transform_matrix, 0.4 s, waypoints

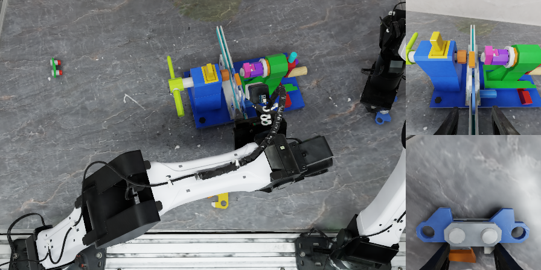R 364 -438 14, -11 -23 -97, -91 43 0, 51. L 285 -99 128, 84 17 -51, 21 -98 1, 40. Camera 3 6 815, 32 -1 -95, -1 -100 1
right matrix: -0.411 -0.905 -0.108 0.364 -0.874 0.425 -0.234 -0.438 0.257 -0.001 -0.966 0.014; gripper: 0.051
left matrix: 0.494 0.207 0.845 0.285 0.111 -0.978 0.175 -0.099 0.862 0.007 -0.506 0.128; gripper: 0.040

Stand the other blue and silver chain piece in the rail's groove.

right matrix: -0.410 -0.906 -0.107 0.362 -0.878 0.424 -0.223 -0.432 0.248 0.003 -0.969 0.048; gripper: 0.046
left matrix: 0.536 0.222 0.814 0.298 0.099 -0.975 0.200 -0.056 0.838 -0.026 -0.545 0.147; gripper: 0.027
